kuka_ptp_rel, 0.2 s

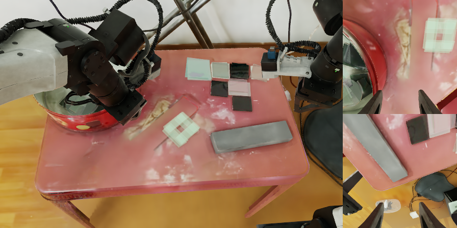R joints -1 91 76 -76 0 -64, 274 -313 148, -1 0 -100, 90 -44 0, 51. L joints -39 101 76 -50 1 9, 293 65 110, 19 -19 -96, -74 -67 -2, 50. Camera 10 3 582, 48 -6 -87, -7 -100 3

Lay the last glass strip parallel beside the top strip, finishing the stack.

R: GRIP(51.1)
L: PTP_REL {A1 2.93, A2 -0.05, A3 2.33, A4 -6.08, A5 -0.04, A6 3.19}
L: GRIP(51.0)
